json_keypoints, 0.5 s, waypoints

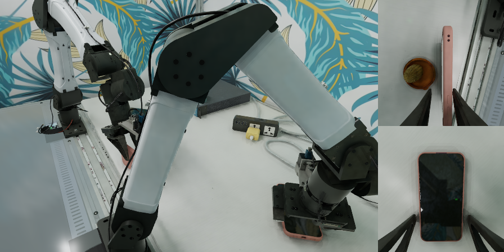R 332 -435 17, 24 25 -94, 72 -69 1, 93. L 102 -70 57, 6 -36 -93, -98 -21 1, 38. Camera -59 -598 432, 48 74 -48, 84 -54 0
{"right": {"points": [302.8, -464.3, 129.7, 291.5, -395.6, 16.8, 373.0, -474.2, 17.5]}, "left": {"points": [94.1, -27.0, 168.5, 73.8, -76.1, 57.1, 130.1, -64.1, 56.5]}}

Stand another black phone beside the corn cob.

{"right": {"points": [303.0, -463.9, 128.5, 305.7, -408.8, 15.8, 358.4, -459.5, 16.0]}, "left": {"points": [93.7, -27.1, 168.5, 73.2, -76.2, 57.2, 129.7, -64.3, 56.5]}}
